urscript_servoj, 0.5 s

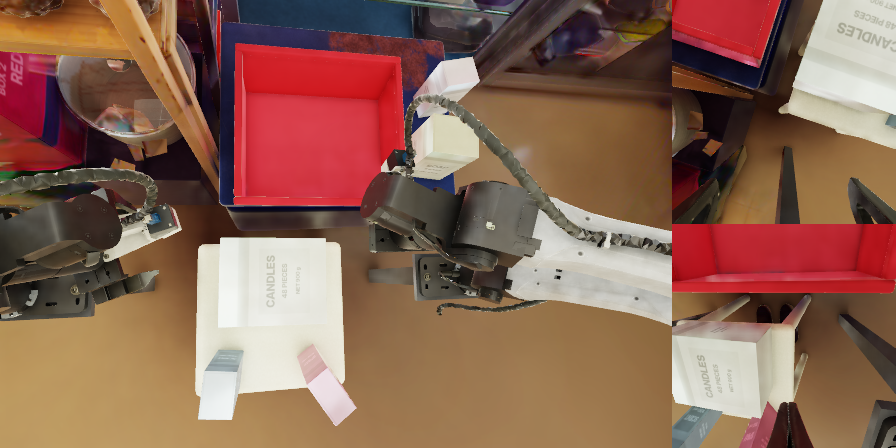R joints 69 66 39 -52 2 69, 79 -179 684, 10 18 -98, 1 -98 -18, 2. L joints -73 51 29 -45 -2 -1, 65 182 684, 15 -36 -92, -95 -32 -2, 93. Camera 10 -2 1257, 14 -18 -97, -3 -98 18
servoj([1.2038, 1.1502, 0.6850, -0.9040, 0.0306, 1.1993]) # right
rq_move(249) # right
servoj([-1.2690, 0.8956, 0.5114, -0.7819, -0.0313, -0.0117]) # left
rq_move(0) # left

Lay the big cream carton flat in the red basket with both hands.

servoj([1.5769, 1.4223, 0.5333, -0.4658, 0.0034, 1.5989]) # right
rq_move(252) # right
servoj([-1.5491, 1.4140, 0.4698, -0.2479, 0.0083, 0.0341]) # left
